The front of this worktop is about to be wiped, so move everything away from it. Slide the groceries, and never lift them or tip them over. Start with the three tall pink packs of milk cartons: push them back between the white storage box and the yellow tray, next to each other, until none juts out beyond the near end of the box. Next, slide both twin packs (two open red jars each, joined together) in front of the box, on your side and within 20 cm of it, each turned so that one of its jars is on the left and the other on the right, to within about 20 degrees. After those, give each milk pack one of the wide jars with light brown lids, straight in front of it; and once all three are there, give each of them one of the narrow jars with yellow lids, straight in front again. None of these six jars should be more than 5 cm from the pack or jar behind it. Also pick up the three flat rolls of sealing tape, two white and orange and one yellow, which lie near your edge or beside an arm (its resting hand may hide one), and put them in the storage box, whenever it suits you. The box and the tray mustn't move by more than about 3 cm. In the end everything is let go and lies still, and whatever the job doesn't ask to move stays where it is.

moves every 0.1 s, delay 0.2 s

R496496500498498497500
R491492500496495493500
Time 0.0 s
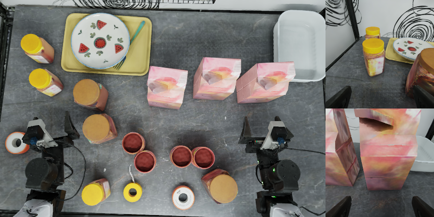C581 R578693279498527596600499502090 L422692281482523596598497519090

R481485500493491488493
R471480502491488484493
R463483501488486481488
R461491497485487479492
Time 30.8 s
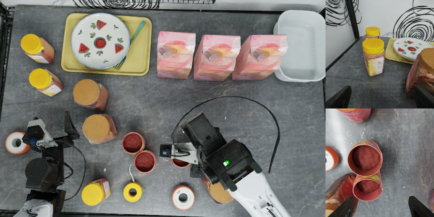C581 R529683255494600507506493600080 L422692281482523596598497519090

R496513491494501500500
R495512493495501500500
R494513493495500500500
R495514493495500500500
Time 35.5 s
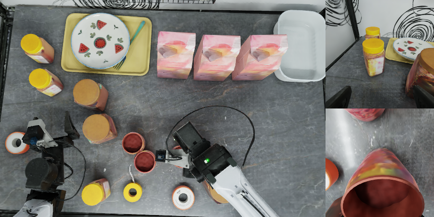C581 R526703249494600500508501600056 L422692281482523596598497519090

R516494511500517500500
R523495515500524500500
R529495518501527499500
R532496519502529497500
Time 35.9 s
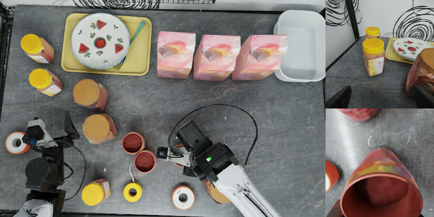C581 R527703250492600499516503599056 L422692281482523596598497519090

R534497519502529496500
R535498518502530496500
R537498518502530495500
R538499518502530495500
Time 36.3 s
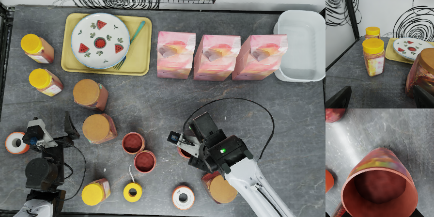C581 R533702255489599500541505591056 L422692281482523596598497519090

R538500517501530494500
R539501517501530494500
R539501517501530494500
R539501517501530493500
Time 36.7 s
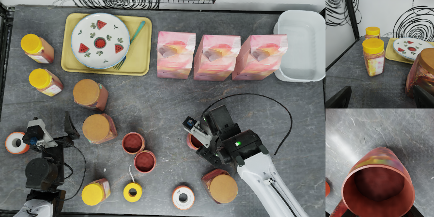C581 R540701259489599502565506576056 L422692281482523596598497519090

R540502518501530493500
R540502518501530493500
R540502519501530493500
R540502520501530492500
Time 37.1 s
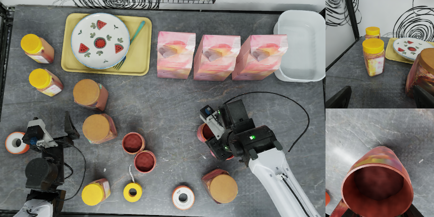C581 R548701262489599503583507556056 L422692281482523596598497519090

R539502520501530492500
R540503521501530492500
R541503521501531492500
R542503521500531492500
